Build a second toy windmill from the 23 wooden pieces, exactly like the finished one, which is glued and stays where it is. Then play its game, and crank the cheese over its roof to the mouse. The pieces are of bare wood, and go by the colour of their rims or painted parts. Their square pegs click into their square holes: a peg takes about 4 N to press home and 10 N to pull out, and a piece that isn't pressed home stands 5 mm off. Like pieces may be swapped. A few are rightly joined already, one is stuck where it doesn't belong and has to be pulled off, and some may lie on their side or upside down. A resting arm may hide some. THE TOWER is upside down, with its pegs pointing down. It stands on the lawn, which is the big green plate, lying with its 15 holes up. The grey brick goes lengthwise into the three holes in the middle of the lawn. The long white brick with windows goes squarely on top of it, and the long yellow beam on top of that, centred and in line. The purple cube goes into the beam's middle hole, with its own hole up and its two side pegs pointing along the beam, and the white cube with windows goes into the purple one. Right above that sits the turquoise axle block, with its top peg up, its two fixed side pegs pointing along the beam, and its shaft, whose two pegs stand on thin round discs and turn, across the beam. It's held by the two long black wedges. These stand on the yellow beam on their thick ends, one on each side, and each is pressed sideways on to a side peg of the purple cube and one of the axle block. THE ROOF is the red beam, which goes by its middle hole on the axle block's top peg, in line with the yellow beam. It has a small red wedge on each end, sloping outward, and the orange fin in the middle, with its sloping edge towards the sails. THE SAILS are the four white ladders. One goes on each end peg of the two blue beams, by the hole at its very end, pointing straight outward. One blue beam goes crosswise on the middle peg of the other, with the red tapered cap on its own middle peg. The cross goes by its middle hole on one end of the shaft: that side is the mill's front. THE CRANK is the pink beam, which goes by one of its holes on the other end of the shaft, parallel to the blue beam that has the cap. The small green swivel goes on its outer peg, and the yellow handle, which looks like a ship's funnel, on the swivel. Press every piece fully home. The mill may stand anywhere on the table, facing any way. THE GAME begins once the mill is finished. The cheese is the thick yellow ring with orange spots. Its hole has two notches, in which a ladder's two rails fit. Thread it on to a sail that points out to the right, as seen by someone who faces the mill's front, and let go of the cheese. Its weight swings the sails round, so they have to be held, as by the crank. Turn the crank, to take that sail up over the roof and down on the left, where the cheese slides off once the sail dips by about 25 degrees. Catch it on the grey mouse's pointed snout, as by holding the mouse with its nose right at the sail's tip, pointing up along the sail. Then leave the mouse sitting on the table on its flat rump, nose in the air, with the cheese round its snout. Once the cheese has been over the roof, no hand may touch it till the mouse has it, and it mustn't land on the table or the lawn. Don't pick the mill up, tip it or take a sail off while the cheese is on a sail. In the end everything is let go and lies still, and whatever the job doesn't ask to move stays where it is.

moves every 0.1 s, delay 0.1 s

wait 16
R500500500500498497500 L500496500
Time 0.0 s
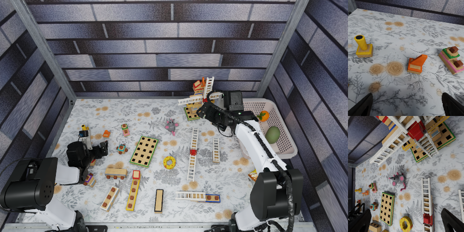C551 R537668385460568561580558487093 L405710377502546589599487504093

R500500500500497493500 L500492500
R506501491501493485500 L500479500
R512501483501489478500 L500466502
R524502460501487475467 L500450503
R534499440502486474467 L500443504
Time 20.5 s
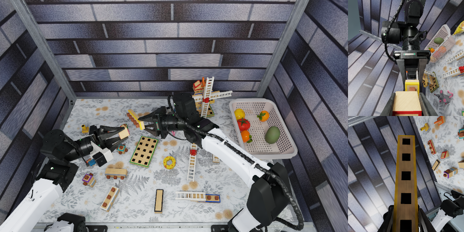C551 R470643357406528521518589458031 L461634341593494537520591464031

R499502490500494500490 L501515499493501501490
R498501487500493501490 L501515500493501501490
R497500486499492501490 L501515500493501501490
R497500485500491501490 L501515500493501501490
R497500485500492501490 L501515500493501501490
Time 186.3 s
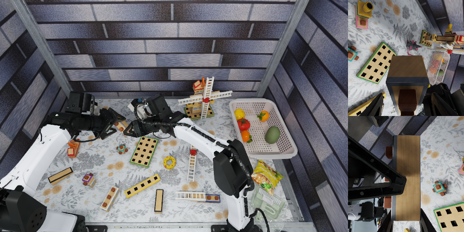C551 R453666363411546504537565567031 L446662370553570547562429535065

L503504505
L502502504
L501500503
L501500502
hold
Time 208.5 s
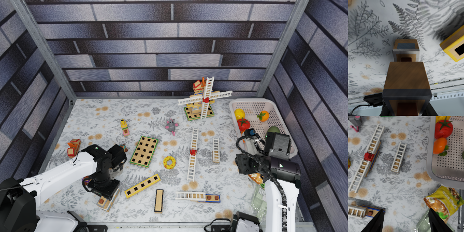C551 R568670335490582557599500517058 L433706310491597478594501465031

L500503499
L500505499
L500506500
L500506501499500500490
L501505501
L501504501
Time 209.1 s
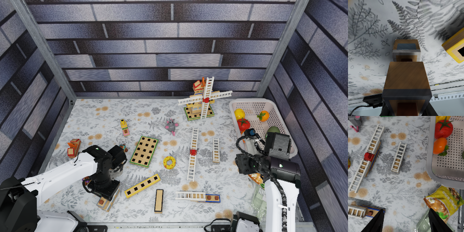C551 R568670335490582557599500517058 L433707309491597477594501465031

L501504501
L501504501
L501504501
L501504501
L501504501
L501504501
L501504501
L501504501
L501504501
L501504501
L501504501
L501506501
L501508501
L501508501
L501508501
L501508501
L501507501
L501508501
L501508501
L501508501
L501507501
L501507501
L501508501
L501508501
L501508501
L501508501
L500509501
L501510502
L501511503500501500490
L501513504
L501515504501501500490
L502517505
L502519506
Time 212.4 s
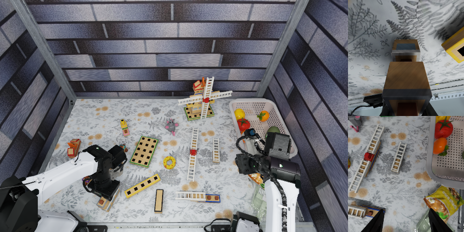C551 R568670335490582557599500517058 L433707309491597476593500465031

L502521507503500499490
L503523508503500499490
L503525510504500499490
L504525511504500499490
L504524511505500499490
L504523511505500499490
L504523511505500499490
L503512506503500499490
L501500501501500499490
hold
L500503500
L501504501
L501504501
L501504501
L501504501
L500504501
L500504501
L501504502
L501504501
L501504501
L501504501
L500504502
L500504502
L501504501
L501494501
L501484501501499500490
L500484501
L501485501
L500490500
L500492499
L500492501
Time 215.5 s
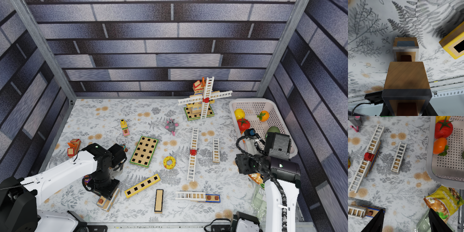C551 R568670335490582557599500517058 L433705310490596476593500465031

L500492501
L500492501
L501492501
L501492501
L501492501
L501493502
L501493502
L501493502
L500494501
L500495501
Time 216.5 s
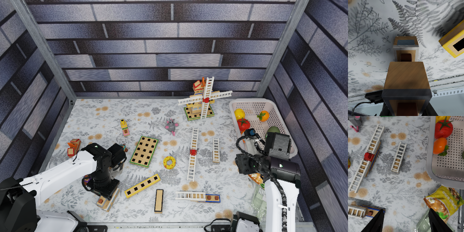C551 R568670335490582557599500517058 L433704309490597476593500465031

L501495501
L501495501
L501495501
L500495501
L501495501
L501495501
L501495501
L500495502
L501498502
L501502501
L501506501
L501509501
L500508501
L500507500
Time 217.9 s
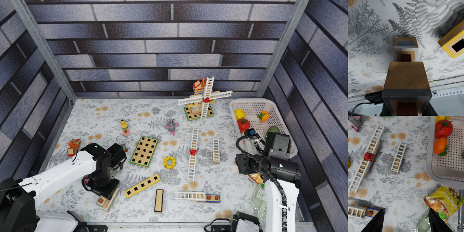C551 R568670335490582557599500517058 L433705310491597477594500465031

L500505501
L500505500
L500504499
L500504499
L499504499
L499504499
L499504499
L500504499
L499504499
L500504499
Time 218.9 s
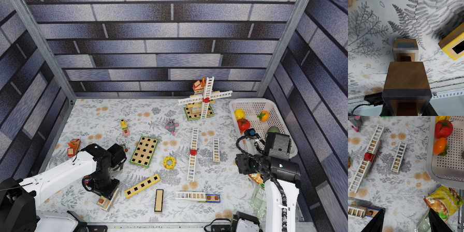C551 R568670335490582557599500517058 L433705310491597477594500465031

L500503500
L500503500
L500503500
L500503500
L500503500
L499503499
L499502499
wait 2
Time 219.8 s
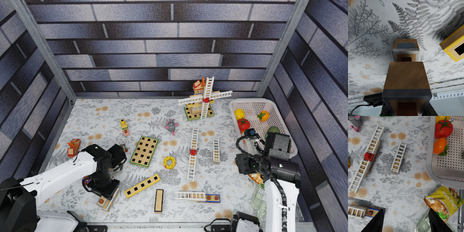C551 R568670335490582557599500517058 L433706310491597477594500465031

hold
L500502501
L500504501
L500504501
L500504500
L501503501
L501503500
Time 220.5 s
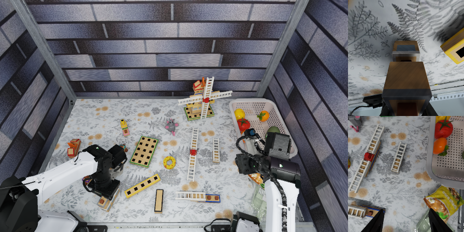C551 R568670335490582557599500517058 L433707310491597477594500465031

L500503500
L500503501
L500502501
L500502501
L500502500
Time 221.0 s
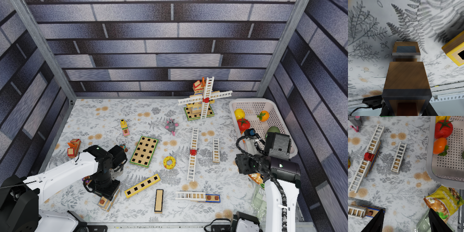C551 R568670335490582557599500517058 L433708310491597477594500466031

hold
hold
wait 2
L500503501
L500505501
L501506502
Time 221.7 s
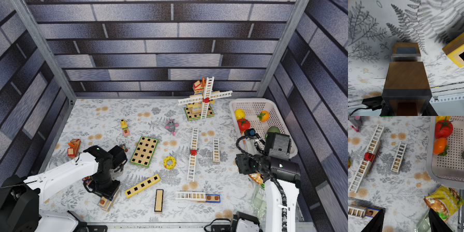C551 R568670335490582557599500517058 L433708310491597477594500466031

L501506503
L501509505501501500490
L502511506
L502513507502501500490
L502514507
L502516508503501499490
L503517509504501499490
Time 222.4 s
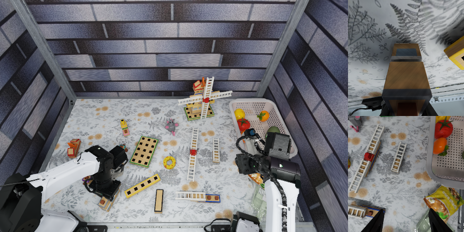C551 R568670335490582557599500517058 L433710310490596475594501465031

L503515509504501499490
L503514509504501499490
L503515509504501499490
L503515509504501499490
L501503504502501499490
L500492499500501500490
L500492499
L500493501
L500493501
L500493501
L500493501
L500493501
L500493501
L500493501
L500493501
L501493501
L501495501
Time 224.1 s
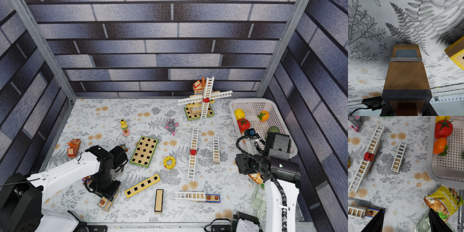C551 R568670335490582557599500517058 L433709310490596475594501465031

L500497501
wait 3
L500502501
L500505501
L500508501
L500508501
L500508500
L499507499500500500527
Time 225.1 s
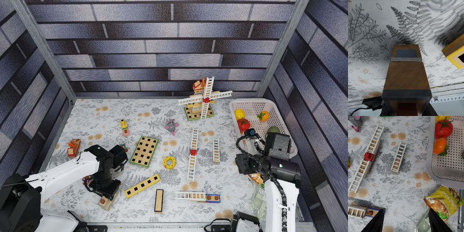C551 R568670335490582557599500517058 L433708311491597477594500465031

L499507498499500500527
L499506498499500500524
L499506498
L499506498
L499506498
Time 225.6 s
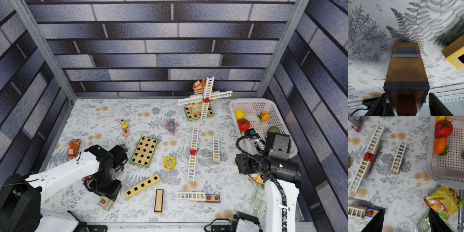C551 R568670335490582557599500517058 L433709310491597476594500465057

L499506498
L499506499
L500504500
L500503501
L500502500
L500502500
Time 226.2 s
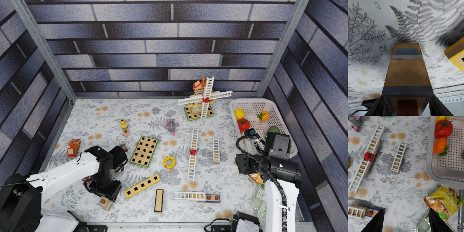C551 R568670335490582557599500517058 L433710310491597476594500465057

L500502500
L500502500
L500502500
L500502500
L500502499
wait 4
R500500500500497500500 L500494501
R500500500500493499500 L501489503
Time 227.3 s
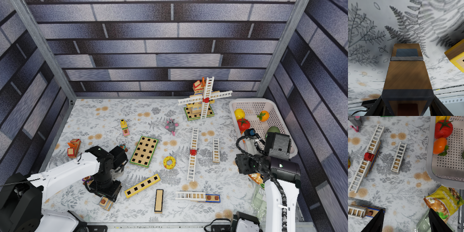C551 R568670335490582557599500517058 L433710310491597476594500465057

R496500499499484499500 L502474507
R491500498498476499500 L503460511
R471500494499472500500 L491452518511498497500
R453501490500471500500 L476451520520496495500
R444502487500475500535 L460452522527495494500
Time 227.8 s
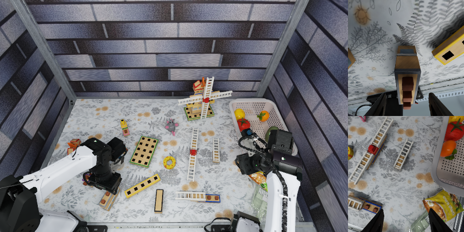C551 R564672335480584551592499539058 L432699317496599485595499469057

R446504485499482501535 L456451527531496494500
R455508486497490501520 L458456530530498495500
R462510489496495500500 L463460531529500496500
R464509492498498499500 L469464530527502496500
R465507494499499499500 L475464532528503495500
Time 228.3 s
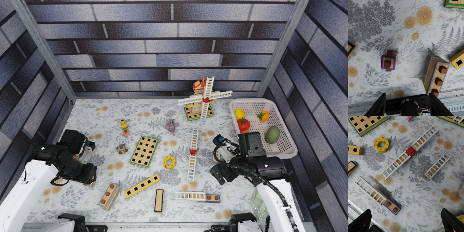C551 R542673329466584542578500563092 L414684324502598519598501482057

R463506495500500499500 L482466531527504495500
R462506496500500499500 L487467529527504495500
R457507496500500499500 L493470526526505495500
R453509497500500499500 L496473524525504496500
R443509496500499499500 L500479519520504497500
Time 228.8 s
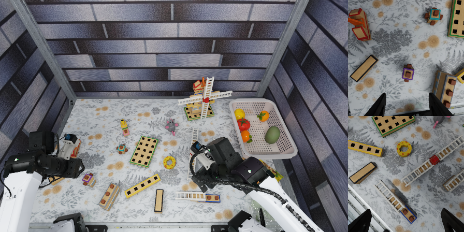C551 R523675323463585536569500572092 L406676331506590543599500486057

R434507496502498500500 L502485516516504497500
R423503495503497502500 L503488513512504498500
R416498496504497504500 L503489511510503499500
R411495495504496505500 L504489510509503500500
R409497494504495505500 L503490509508502500500
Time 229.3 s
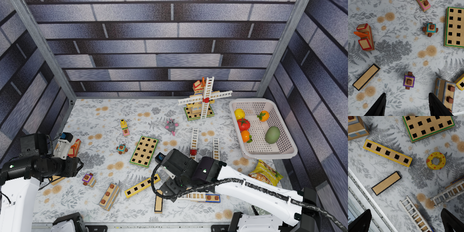C551 R493682317463589528559499581092 L406675332509586550599499484057

R409500492503493505500 L503491509507502500500
R410501490503492504500 L502491509507502500500
R413501489502490504500 L502491508507502499500
R416501488502489503500 L502491508507502499500
R430503489501488502500 L502491508506502500500
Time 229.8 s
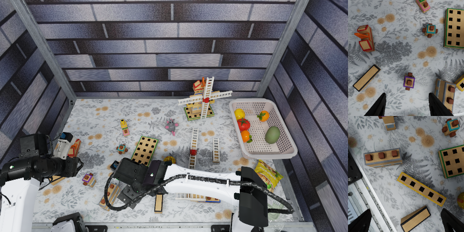C551 R457684313457587523547500588092 L406675332509586550599499484057

R441506489501486501500 L502491508506502500500
R463510492500488499500 L502491508506502500500
R479513494500491498500 L502491508506502500500
R490514495500494498500 L502491508506502500500
R492513497500495499500 L502491508506502500500
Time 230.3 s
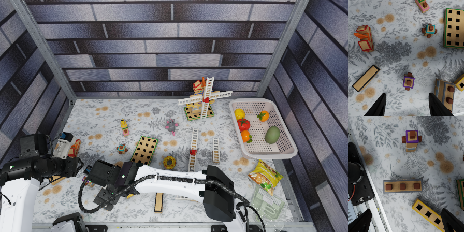C551 R442688311454587519538500593092 L406675333510586551599499484057

R493509497500497500500 L501491508506501500500
R494507497 L501492506505501500500
R495505498 L500494504504501500500
R496506498 L500495502
R496506498 L501496502
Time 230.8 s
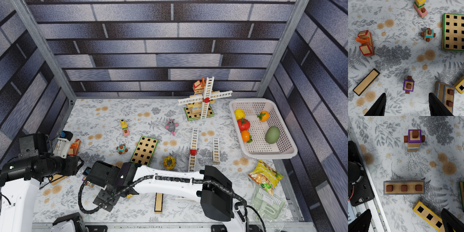C551 R441688311454587518537500593092 L406674334511584554598499482057

R496506498 L500496501
R497506498 L500496501
R497506498 L500497501
R497506498 L500497501
R497506498 L500497501
R497506498 L500497501
R497506498 L500497501
R497506498 L500497501
R497506498 L500498501
R497505498
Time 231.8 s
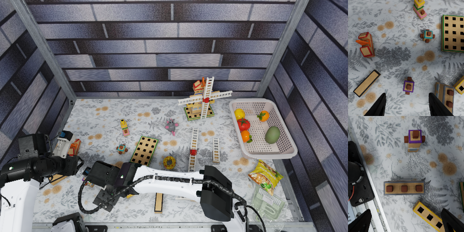C551 R440689311454587518536500593092 L406673334511583555598499482057

R498504498
R498501498
R499499498
R499499498
R499499498
R499499498
R499499498
R499500498
R499499498
R499499498
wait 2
R495509501
R491517503
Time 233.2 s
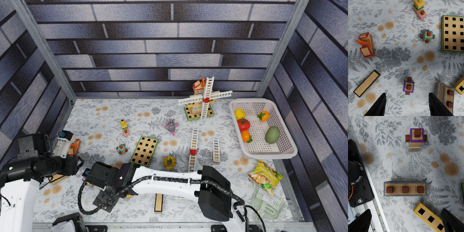C551 R440690311454587517535500594092 L406673334511583555598499482057

R489523504
R492518503
R494514503
R495511504500500501500
R495512504
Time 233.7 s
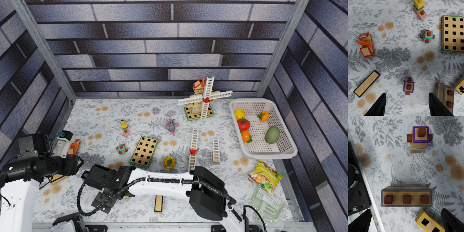C551 R436696312453587517535500594092 L406673335511583555598499482057

R496515504
R498515504
R499514504
R499513504
R500513505500500500500
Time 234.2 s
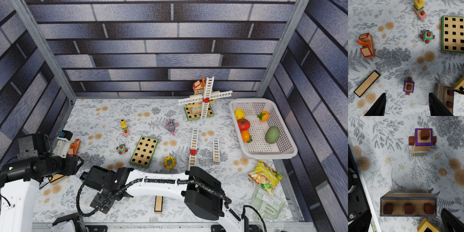C551 R434699312453586517534500594092 L406673335511583555598499482057

R501511504
R503509504
R502506504
R503506504
R504506504
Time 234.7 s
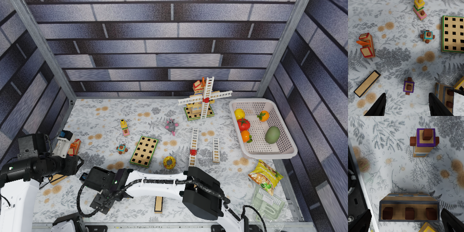C551 R433701312452586517534500594092 L406673335511583555598499482057

R504506504
R504506504
R505506504
R505506504
R505507504
R505506504
R505506504
R504506504
R504506504
R504506504
R505506504
R504506504
R504506503
R504505503
R504505503
R504505503
R503505503
R503504503
R503503503
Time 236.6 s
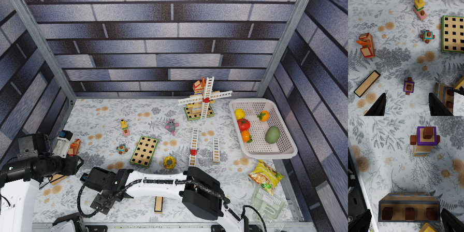C551 R433701312452586517534500594092 L406673335511583555598499482057

R502503502
R502503502
R502503502
R502503502
R502503502
R502503502
R502503502
R502502501
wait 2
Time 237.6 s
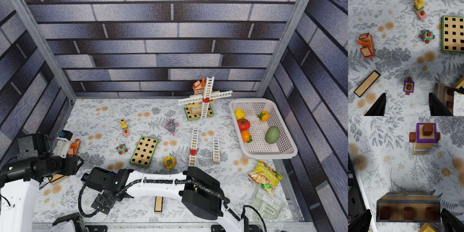C551 R434702312453587517534500594092 L406673335511583555598499482057

hold
hold
R499498501500500500460
R499499501500500500460
R499499500500500500460
R499499500500500500460
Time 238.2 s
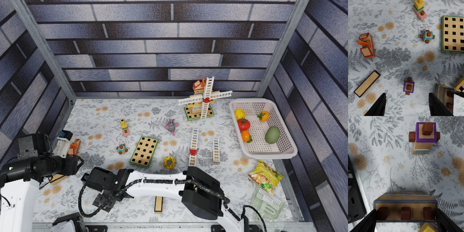C551 R434702312453587517534500594077 L406673335511583555598499482057

R499499500500500500460
L500500500501501499500
L500500500502502498500
L500500500505506495500
L502500500508510493500
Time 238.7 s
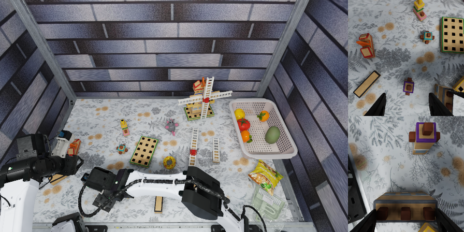C551 R434702312453587517534500594077 L406672335512581557598498482057

L508499503512517489500
L517499506515523486500
L539484521519529482509
L559468534523532479509
L575453534524532478505
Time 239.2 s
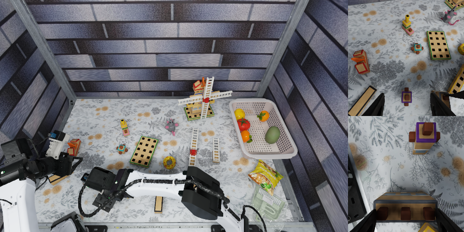C551 R434702312453587517534500594077 L412667340538566565591489459065

L577442527523528478500
L575434511522524478500
L573429500522522477500
L560437489521520478500
L548448484520520478500
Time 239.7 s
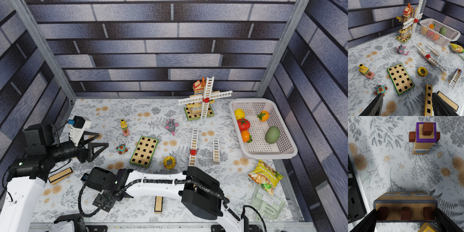C551 R434702312453587517534500594077 L442646344574533558565486425066

L530469487514516481500
L520484491510514484500
L513490494508512489500
L509493495507510491500
L506495496505507494500
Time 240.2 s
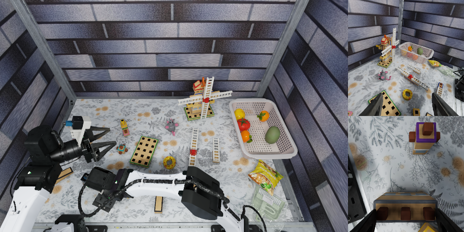C551 R434702312453587517534500594077 L450637340587510548549488414066

L504499498503505496500
R500498494 L502501499501502498500
R500498487 L501504501
R501496469 L500507501
R501493449 L500508501
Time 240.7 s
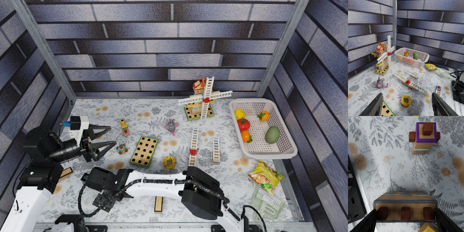C551 R434702311453587517534500594077 L451635339589505545545491411066

R509487450497502503490 L500508502
R519481462494504505490 L500509502
R541465491486509511490 L500509502
R555450505478511516490 L500509502
R560433517475512521490 L500509502
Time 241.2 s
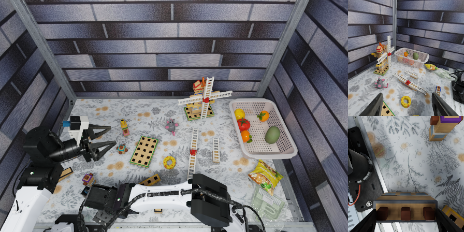C551 R444700298453587511538509592077 L451634339589505545545491411066

R554423531476513525490 L500509502
R549425536478512525490 L500508502
R549435534477509523490 L500505501
R547442534477506520490 L500502501
R547445534476505519490
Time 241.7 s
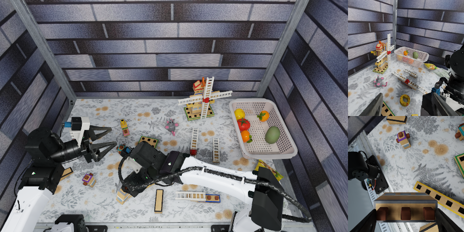C551 R466673320431572504549544575077 L451637339589506545545489411066

R544444535477503518490
R540436535478502520490
R535429537479502523490
R531433538477501523490
R520445532471502524490
